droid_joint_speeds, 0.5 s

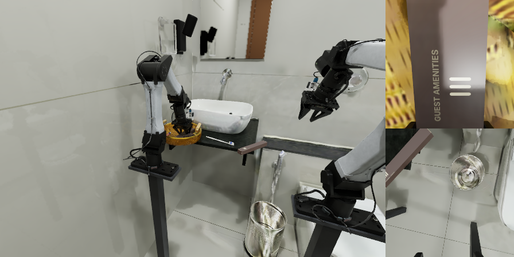R joints 14 63 70 -72 -7 8, 228 -230 225, 37 22 -90, 17 -97 -17, 39. L joints 5 96 52 -33 5 11, 322 323 23, 24 -6 -97, -13 -99 3, 51. Camera -502 -73 429, 86 36 -38, 39 -92 0

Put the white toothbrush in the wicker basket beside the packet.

[0.00, 0.00, 0.00, 0.00, 0.00, 0.00, 0.58, -0.11, -0.06, 0.39, -0.50, 0.04, 0.27, 0.51]
